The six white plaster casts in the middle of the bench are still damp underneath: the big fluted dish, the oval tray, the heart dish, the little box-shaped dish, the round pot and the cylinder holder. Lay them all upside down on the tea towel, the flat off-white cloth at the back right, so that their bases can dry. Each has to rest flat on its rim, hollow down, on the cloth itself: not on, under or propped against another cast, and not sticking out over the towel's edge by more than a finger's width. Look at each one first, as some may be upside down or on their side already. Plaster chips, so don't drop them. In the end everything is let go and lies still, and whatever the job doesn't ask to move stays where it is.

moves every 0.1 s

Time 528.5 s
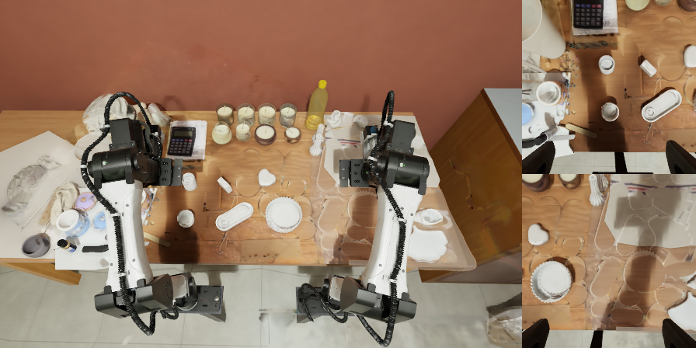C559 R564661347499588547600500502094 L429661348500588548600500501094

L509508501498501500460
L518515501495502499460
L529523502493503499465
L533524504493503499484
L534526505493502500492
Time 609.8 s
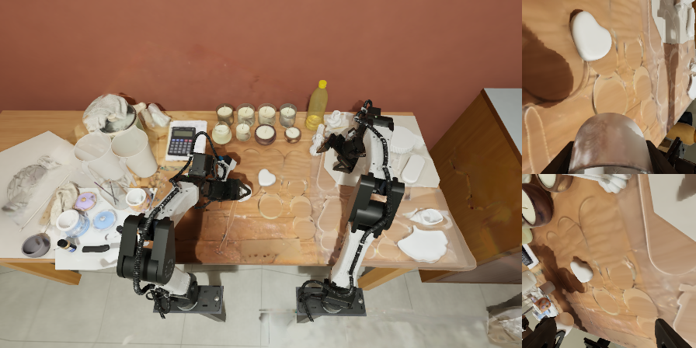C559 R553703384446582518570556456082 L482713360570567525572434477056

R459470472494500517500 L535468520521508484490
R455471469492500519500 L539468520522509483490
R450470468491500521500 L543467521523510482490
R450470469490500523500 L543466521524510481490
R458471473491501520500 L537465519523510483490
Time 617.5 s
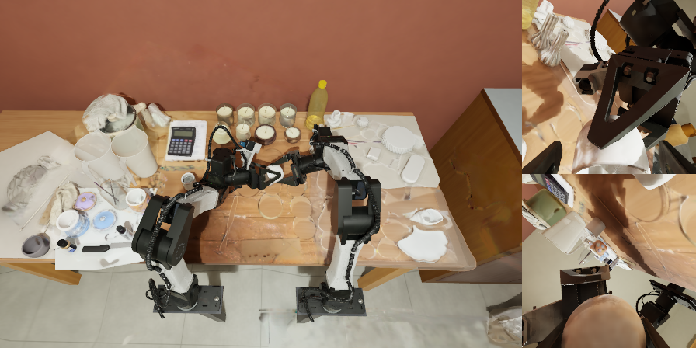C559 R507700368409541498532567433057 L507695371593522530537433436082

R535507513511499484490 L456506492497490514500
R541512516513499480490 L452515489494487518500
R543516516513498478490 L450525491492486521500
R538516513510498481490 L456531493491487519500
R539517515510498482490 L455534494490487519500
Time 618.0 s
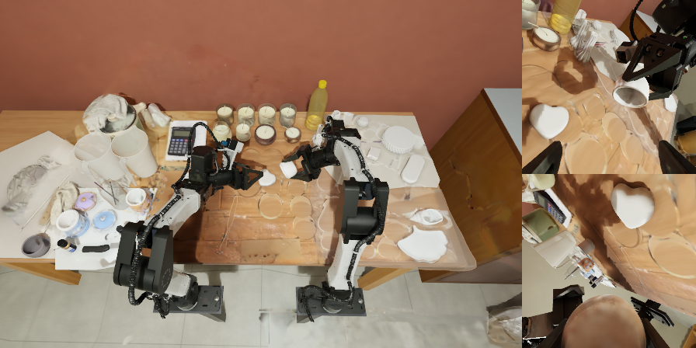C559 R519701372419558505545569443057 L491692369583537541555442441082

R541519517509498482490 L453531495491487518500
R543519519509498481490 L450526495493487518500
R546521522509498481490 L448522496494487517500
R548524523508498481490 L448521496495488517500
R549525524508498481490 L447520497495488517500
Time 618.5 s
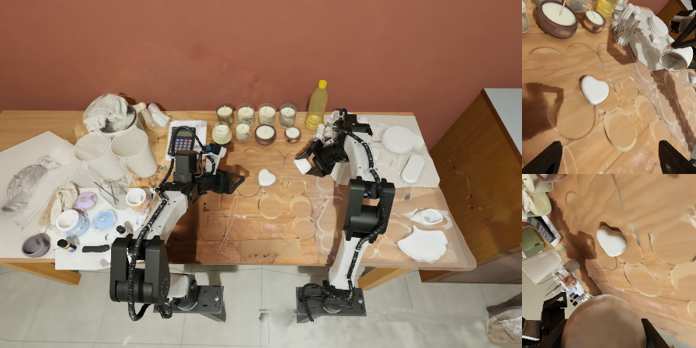C559 R533702379431571512559565452057 L473698368568553550573451453082

R539522518505498485490 L461516498496491514500
R539522519505498485490 L462514498496492514494
R542522522506498484490 L459515498497491514494
R549524527508498483490 L449516499497489516500
R542522522506498486490 L460513499497491513500
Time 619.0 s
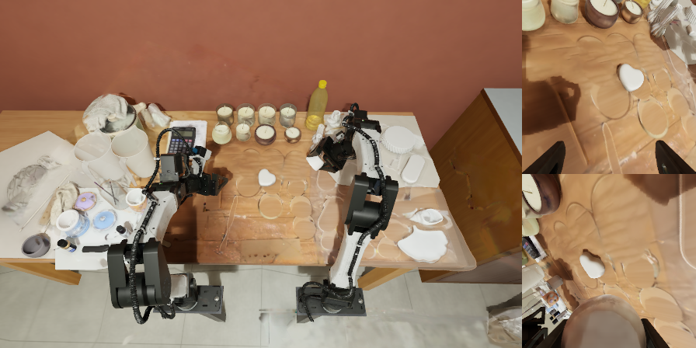C559 R545706384442579517568559457057 L458702368554564555584462462077

R543522524506498485490 L462514499496492513500
R544523528508498484490 L461514500497491514500
R549524532509498482490 L453517501496489516500
R542522526507499485490 L464516500496491512500
R544522529509499484490 L465517501496491513500
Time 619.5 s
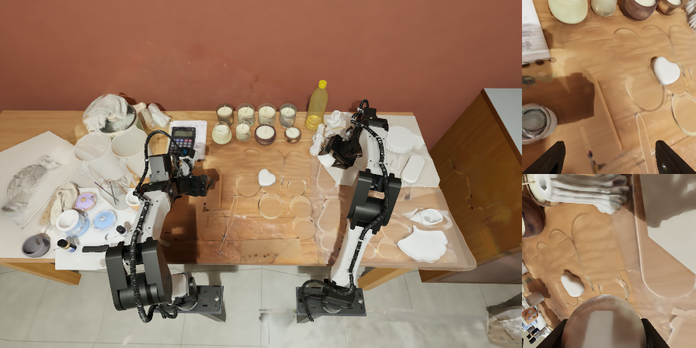C559 R556709390452585521576552461057 L446704369539570559592474470077

R546522533510498482490 L464519502495490514500
R550523538512498481490 L459522503495488515500
R553526542513499479490 L456527505494486517500
R555527542514499477490 L455531508494485518500
R550524539513499479490 L459529510495486517500
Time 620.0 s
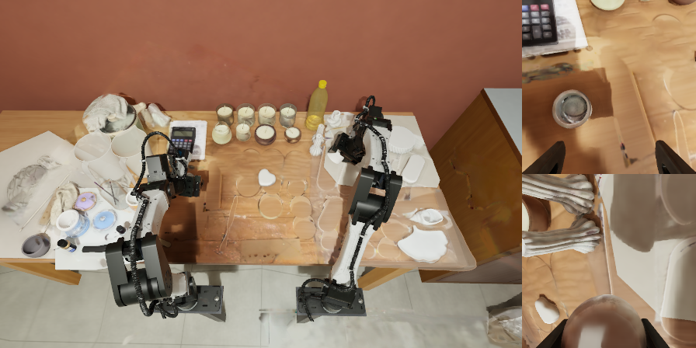C559 R568715398466590528585542467057 L435709370520577560598489481077

R550523542515499477490 L465530513497489513500
R549522542515499476490 L471530514498492509500
R545521538514499478490 L477527513499494506500
R541523534513500478490 L482520508499495504500
R538526530512500479490 L486514504500496504500
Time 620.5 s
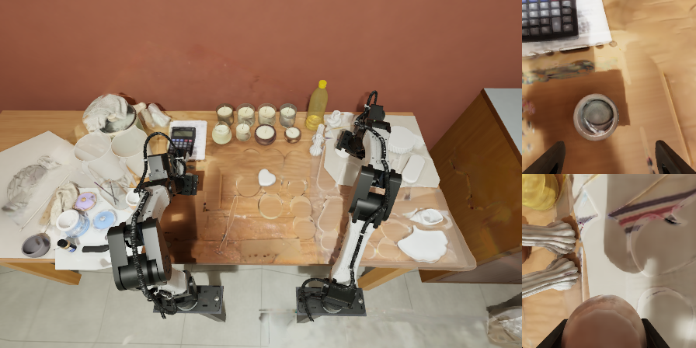C559 R577718407483590539592529475057 L429715374512579560599496485077

R535526527511501480490 L488512502499496503500
R531519525510501483490 L488513500498496503500
R529515525511501482490 L489514499498496502500
R527514523511501482490 L489514499498496502500
R525515521511501482490 L491513498498497502500
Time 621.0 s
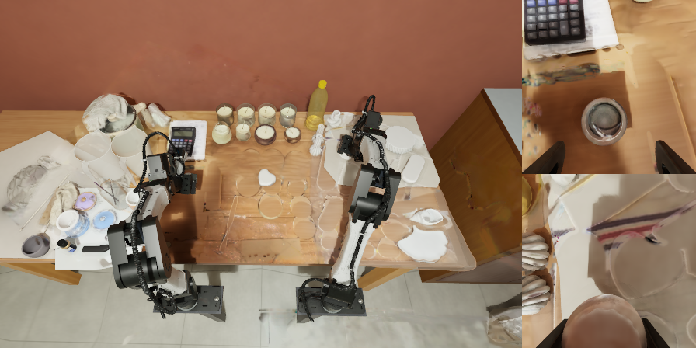C559 R583725410494590544595518476057 L427716376509579561599498487077

R524509521512501482490 L495510497498498501500
R521501522512500484490 L498506497
R518497523513500483490 L500503498
R517494522515500482490 L500502499
R516493519513501484490
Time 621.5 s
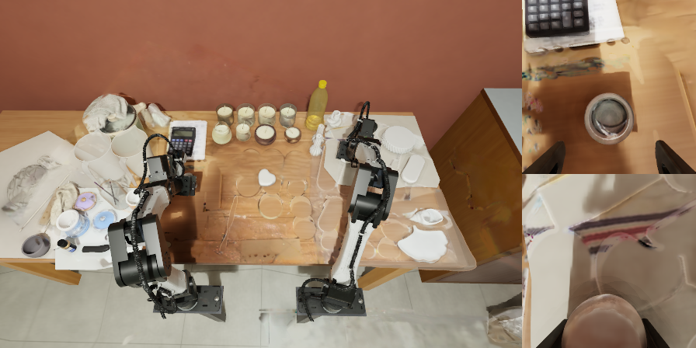C559 R584731411503588548597509478057 L426718375508579560599499489077

R516486519512501487490
R517481520511502489490
R516482518510502490490
R515483516509502491490
R515483515509502491490
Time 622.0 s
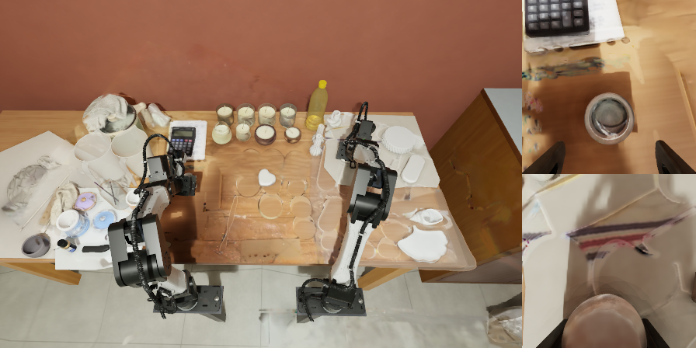C559 R585731412506586550598505479057 L426718375508580560599499489077

R513484514508501493490
R509487511507501495490
R506490508505501497490
R504493505503501498490
R502497502
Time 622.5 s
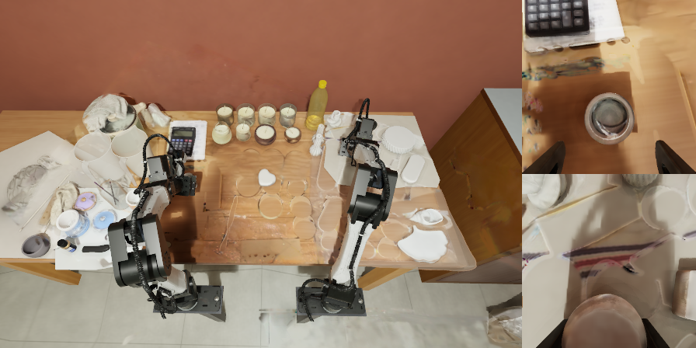C559 R588727416513582556597500478057 L426718375508580560599499489077

hold
hold
hold
R500505500 L501508505
R500509500 L501514509
R500511500 L501518512
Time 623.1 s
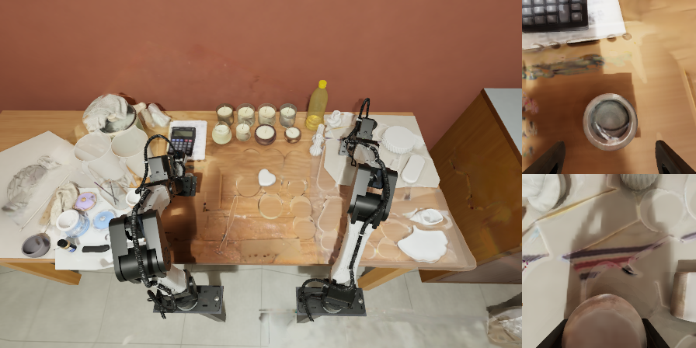C559 R589726416513581556597499478057 L426722376508581559599498489077

R499512499 L502510510
R499515498 L502505511
R499517498 L502504511
R499518498 L502506511
R499519497 L503506510
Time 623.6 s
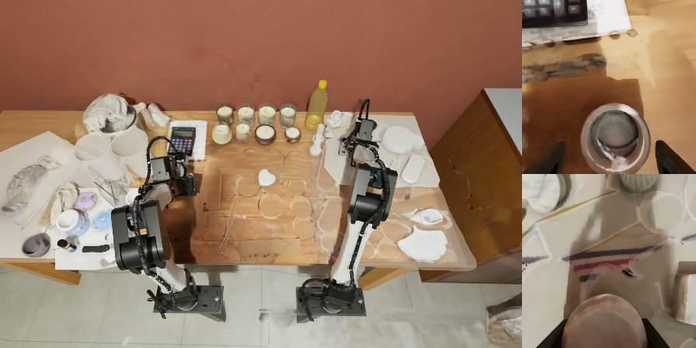C559 R589727416514581557597499478057 L425726378508581559599498489077

R499520497 L503503511
R499520497497500501490 L504500510
R499521497497500501490 L504500510
R499522497497500502490 L504500511
R499523496497500502490 L504500510
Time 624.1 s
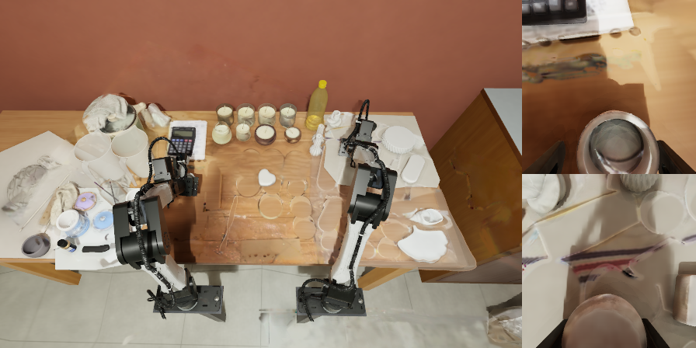C559 R589728416514580558597499478057 L425729379508581558599498489077

R499522496496500502490 L504498509
R499522496496500502490 L504495509
R499521497496500502490 L503494508
R499521497496500502490 L503495507
R499520497496500502490 L502495507
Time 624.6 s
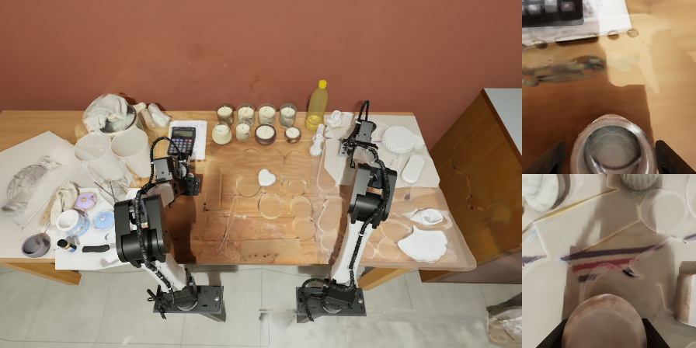C559 R589729416514580558597499478057 L426729380508580559599498489077

R499519497497499501490 L501495506
R499513498 L499496505
R499506499 L499496503
R499503499 L500498502
R499503499
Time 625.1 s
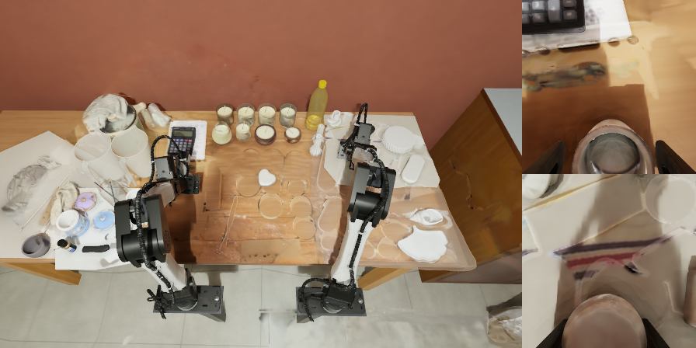C559 R589732416514581557597499478057 L426728382507580560599499489077

R499503498
R499503498
R499503498
R499503498
R499503498
R499503498
R499503498
R499503498
R499502498
R499502498
R499502498
R499502498
R499502498
R499502498
R499502498
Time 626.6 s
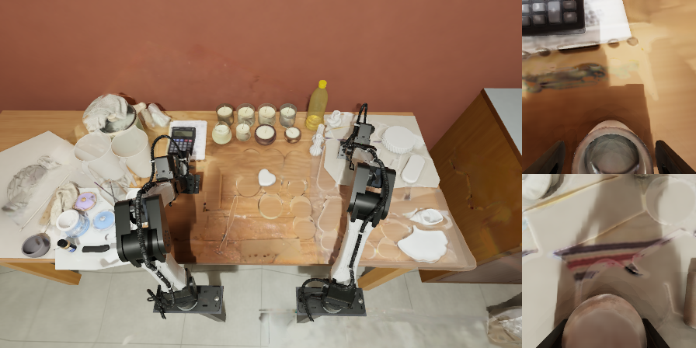C559 R589732416514581557598499478057 L426728382507580560599499489077

R499501499 L500500499500500500460
R500500500 L500500499500500500460
R500499500499500501520 L500500499499500500479
R500499500499500501520 L500500499500500500485
R500498500499500501515 L500500499500500500485
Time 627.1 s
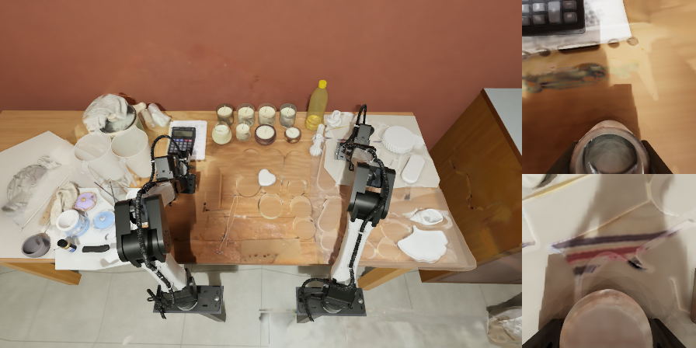C559 R588734415512583555598500479075 L426728382507580560599499489050

R501491504 L500500499500500500485
R500479501 L502491499498500499490
R498468498 L504481498497499497490
R495455493505500505500 L509476498493498493490
R491443488509500510500 L513473497491498490490
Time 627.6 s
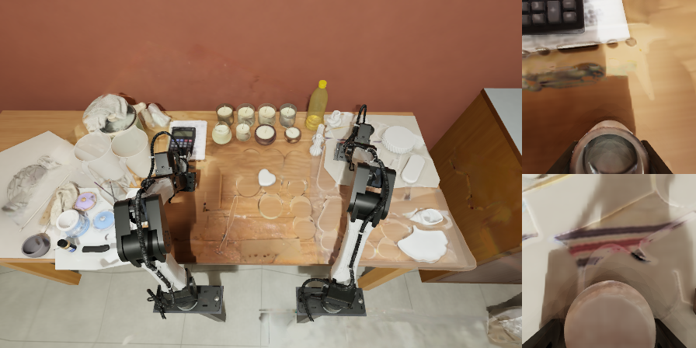C559 R586733413509584553598502480076 L427726382508582556599496491050

R490436488512500512500 L514474495490498488490
R489433486514501514500 L520478491488498486490
R488436485515502515500 L525482487486498484490
R486443483514502516500 L527486486485498483490
R483445481514502516500 L530489485484498483490
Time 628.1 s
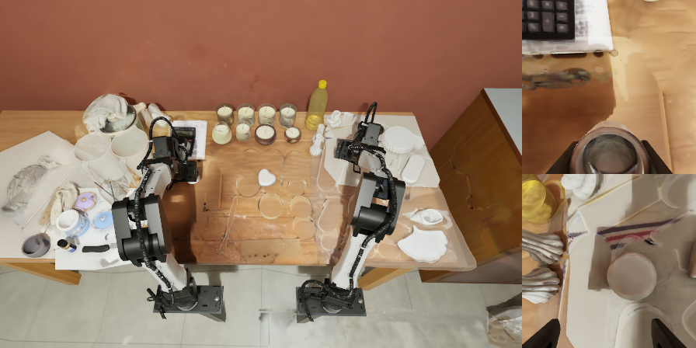C559 R581719406496580560597518482076 L431717383515586548599486495050

R481444481515502516500 L531492484483498482490
R480442480516502516500 L534493483483498482490
R487448491516502512500 L527495485487499485490
R487448491517502511500 L528494485487498485490
R484451488517502512500 L531493485486498485490
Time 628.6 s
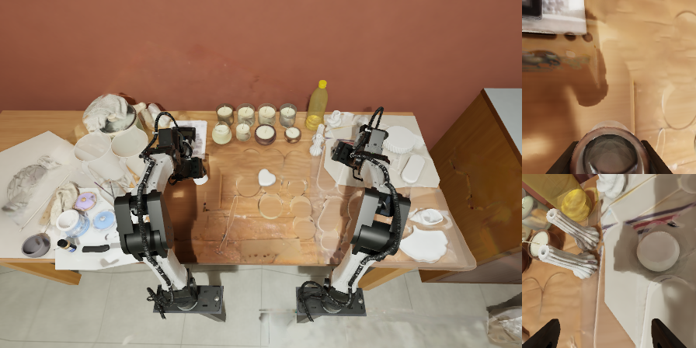C559 R572709396481573566591538484076 L439714380526590535596471502050

R480450480516502513500 L536490486485498483490
R486451489516502510500 L530491487488499486490
R484451490517502510500 L531492485487498485490
R480455486517502511500 L533492484485497485490
R475457477517502513500 L539490484484497483490
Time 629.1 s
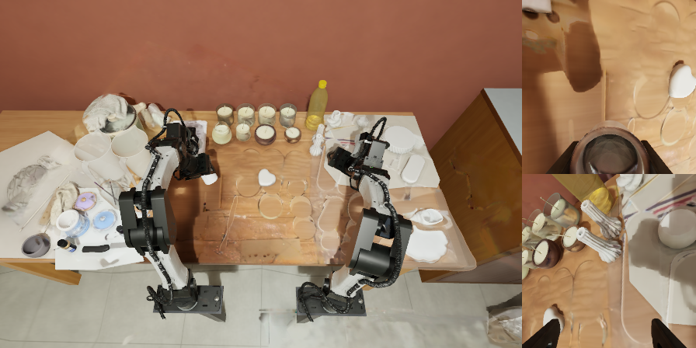C559 R564703386473565571585551485076 L449712378536590525592461509050

R481457486516501510500 L532492486487498486490
R479455488517501510500 L532491484486498485490
R474458486517500511500 L534491483485497484490
R468462477517500513500 L540489483483497483490
R475462485516500510500 L533491484486498485490
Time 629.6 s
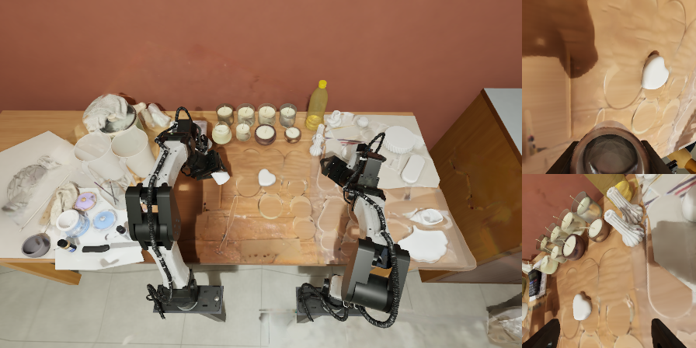C559 R555697376466555576577563488076 L460710376546587515586452516050

R476461486517500511500 L533490484485498485490
R474463484518500512500 L534489483484497484490
R468467476518500514500 L540487483483497483490
R475465484517500511500 L534489484485498485490
R476464486518500512500 L534488483484497484490
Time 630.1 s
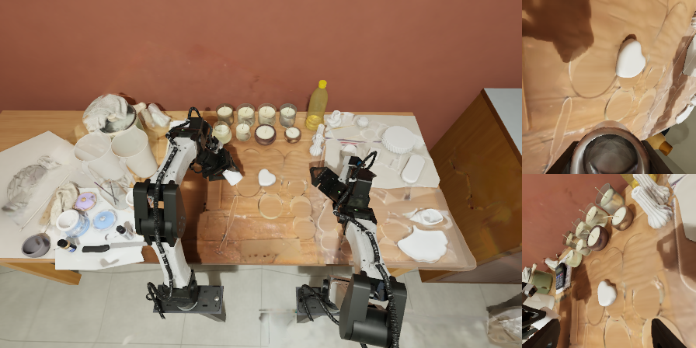C559 R545695367460544580568573494076 L471708374556583506580445524050

R474466484518501514500 L534487484483497483490
R469470477518501515500 L538486483482497482490
R468470477520501517500 L544483482480497481490
R471469480522504519500 L546481481479496479490
R479470486520505518500 L539482482480496481490
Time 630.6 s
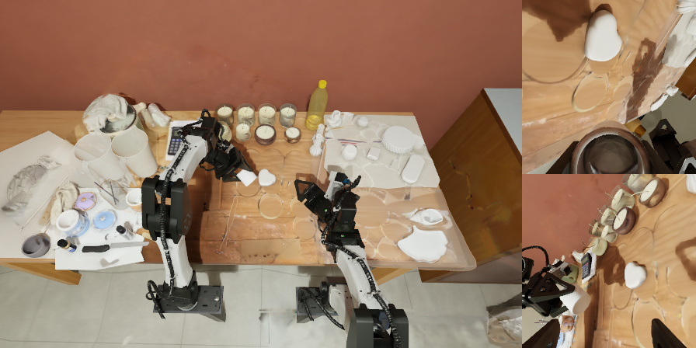C559 R531696357450530581556583504076 L483706371566575497571439534050

R483468490521506519500 L540480483478496480490
R486465494522507520500 L542477484477495478490
R492464497521507516500 L533480486481496481490
R496463500520507516500 L532479486481497481490
R499462502520508515500 L530480489482497481490
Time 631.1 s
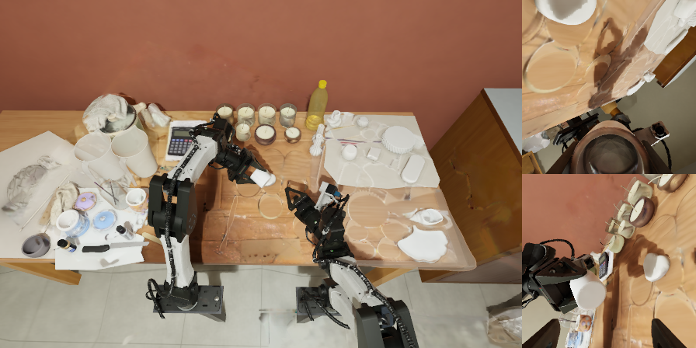C559 R522698352447514583542590511076 L496702366578561487559437551050

R497467500518506514500 L530480490482497481490
R500466500516506512500 L523482492486498484490
R500464501517506512500 L519483492488498486490
R497466501517505511500 L516486493488498487490
R496473500515505511500 L515487492489499488490
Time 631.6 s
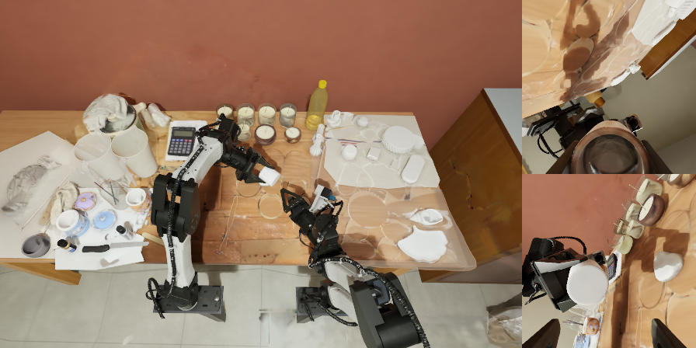C559 R518700352447508584536592515076 L503698365584552484550437559050

R499471500514505510500 L514489490490500489490
R501465502515506510500 L510492490491500490490
R502464504515505509500 L506494491492500491490
R500469505513505508500 L504494491493501492490
R500471506512505508500 L503493491494501493490
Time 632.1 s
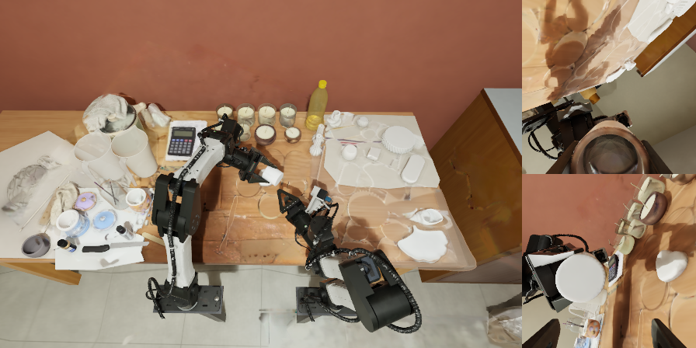C559 R515701352447505585535592516076 L506698365586548483547437562050

R500468505512504508500 L503493491494501493490
R503465505512504508500 L503494491494501494490
R504463504513504508500 L502494493496501495490
R503464504512504508500 L501495496498501496490
R503464504512504508500 L500497497
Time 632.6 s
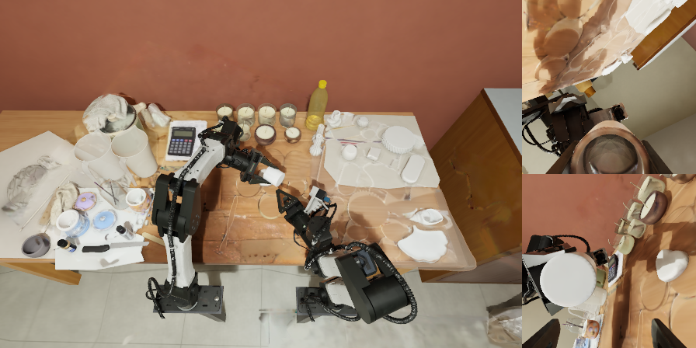C559 R515701353448504585535592517076 L507696363588542481544437564050

R503465504512504508500 L500498498
R503468503511503507500
R503473501509502506500
R502482500506501504500
R500490500503500502500
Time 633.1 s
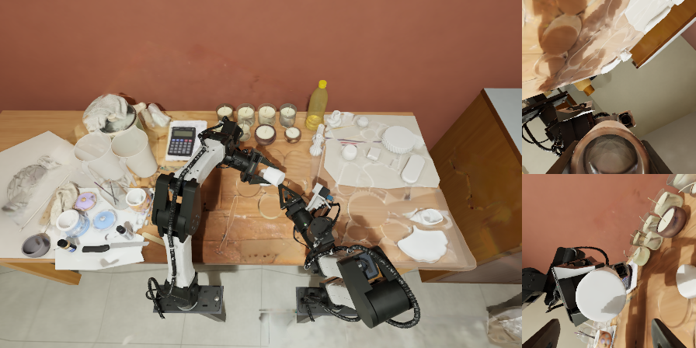C559 R516693354451493587530592525076 L507696362589541480544437565050

hold
hold
R499503499
R500503499
R499503499
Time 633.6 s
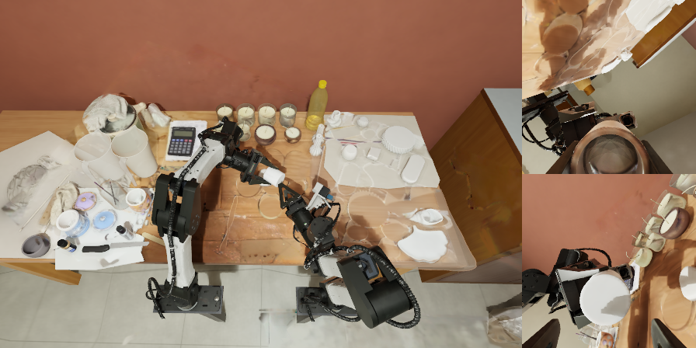C559 R516692354451492587529592526076 L507696362589542480544438565050

R499503499
R500503499
R500503500
R500504500
R500505500
R500505500
R500505500
R500505500
R500504500
R500504500
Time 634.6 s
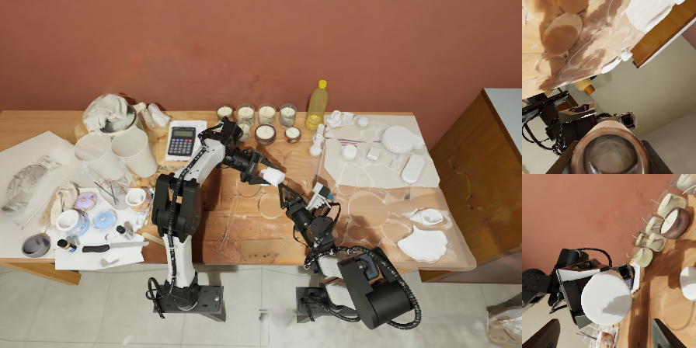C559 R516692354451492587529592525076 L507696362589542480544438565050

R500503500
hold
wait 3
R495499508
R490498514
R486495518
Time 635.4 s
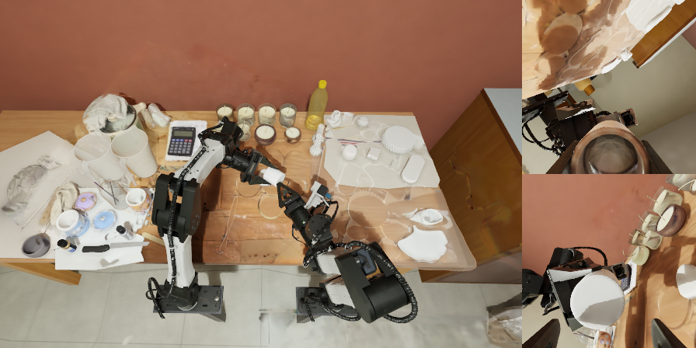C559 R515694355450494587530592523076 L507696362589542480544438565050

R487491517
R491491515503502500500
R494493513502502500500
R495494511502502500500
R495493511503502500500
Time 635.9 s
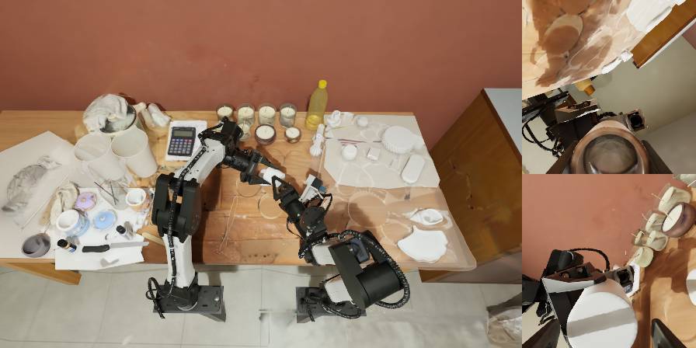C559 R511693361450494586530592524076 L507696362589542480544438565050

R496495509
R496495509
R496492509503501500500
R496491508503501500500
R497491506503501500500
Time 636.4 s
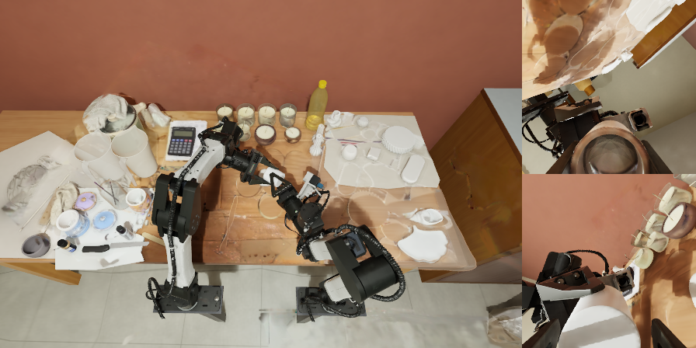C559 R510692363450494587530592523076 L507696362589542480544438565050

R499495504
R499497503
R499497503
R499497503
R499497502
R499498502
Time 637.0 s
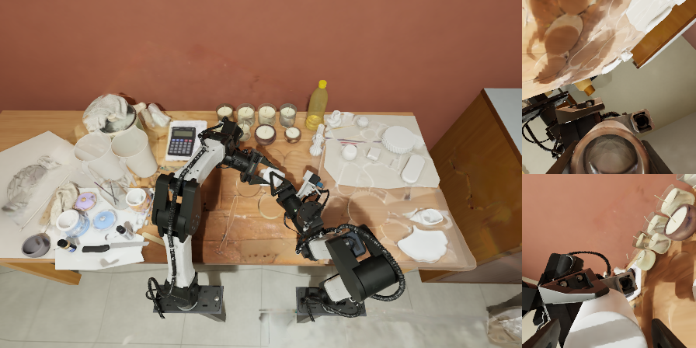C559 R509692364451493587530592524076 L507696362589542480544438565050

hold
hold
hold
R500500499501500500460
R500500500500500500460
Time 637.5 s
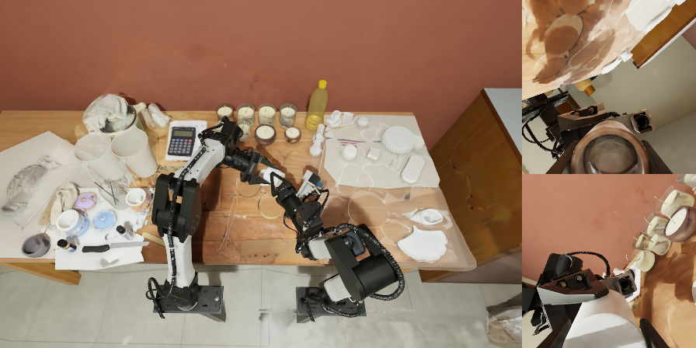C559 R509692364451494587531592524054 L507696362589542480544438565050

R500499499501500501478
R500499499501500501485
R500499499501500501485
R500498499500500501485
hold
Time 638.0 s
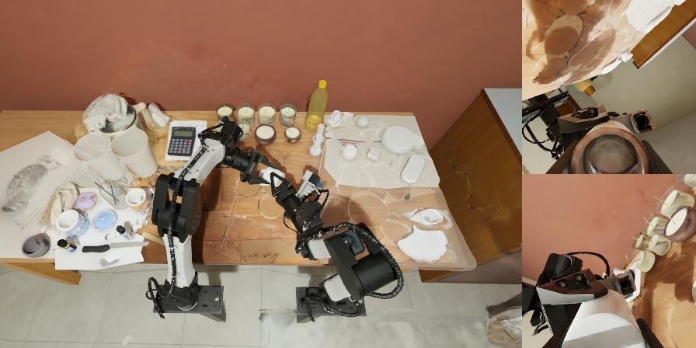C559 R509692364451493587531592525050 L507696362589542480544437564050

hold
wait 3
L500500500499500500526
L500500500499500500526
L500500500499500500518
R502496500 L499502499
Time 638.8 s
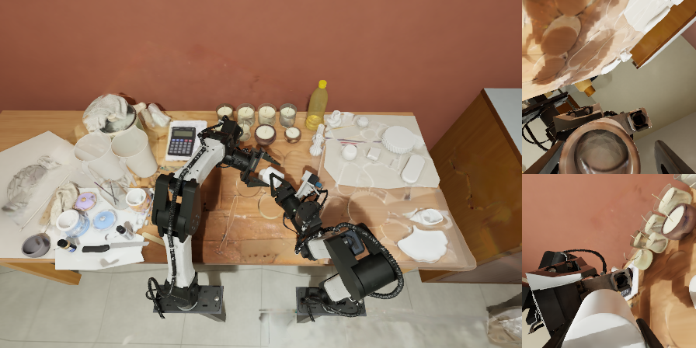C559 R509693364451495587532592523050 L507696363589542481544437564075

R502495500 L499502498
R502496500 L500502498
R510497498501500500490 L491499499500499501500
R518498496500500498490 L481496499501499502500
R521501496496500494490 L472493497506496507500
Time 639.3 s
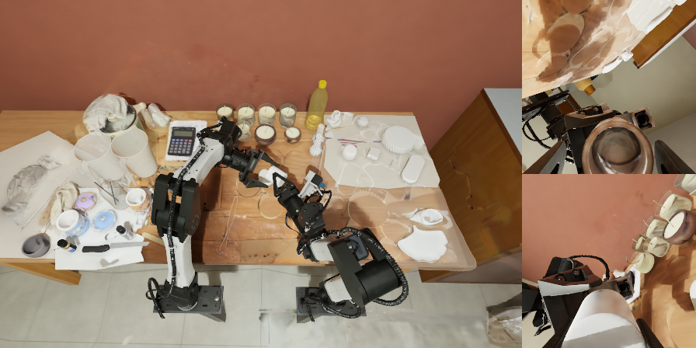C559 R512690363453493588531592524050 L505695362588542480544438565075

R520506498492500490490 L463490497512492511500
R519513500488499486490 L458491493516490516500
R521521503485498483490 L455497491516490520500
R524524506483498482490 L453505494515490522519
R525522507483497482490 L451511495513490522519
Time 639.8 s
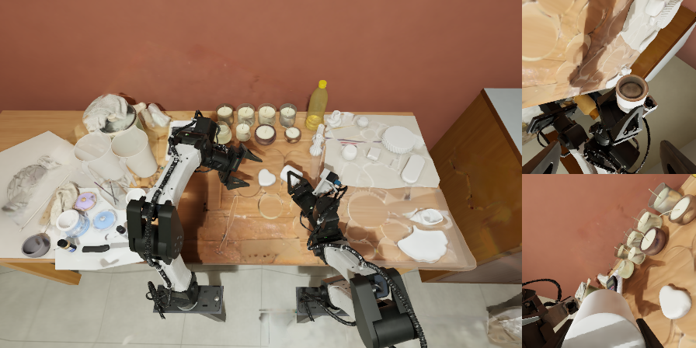C559 R525690364458508590542590512050 L489686359583556501545432558089

R518519505485495485490 L459515495509492519509
R521518505485495485490 L458513493507493519500
R526518506485494485490 L457512490507493520500
R529514507487495485490 L455512489506493519500
R530512508488494486490 L453510486505493520500
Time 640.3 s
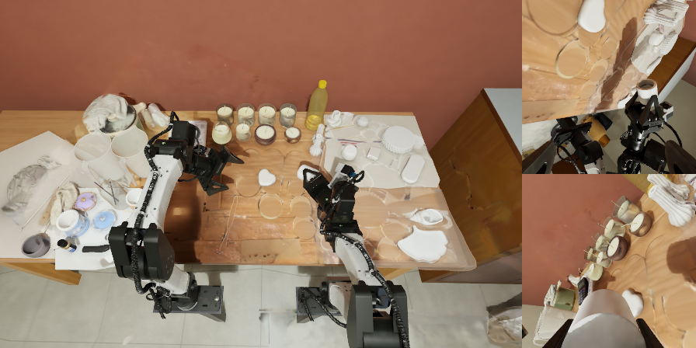C559 R537694367463527589555584497050 L476684357572567515551433555093

R529515508488493486490 L452510486505494520500
R533518510486493487490 L450511485504494520500
R520517505489493490490 L463513488502496516500
R520515505490493491490 L463513487501496516500
R523515506490493491490 L460512486500496517500
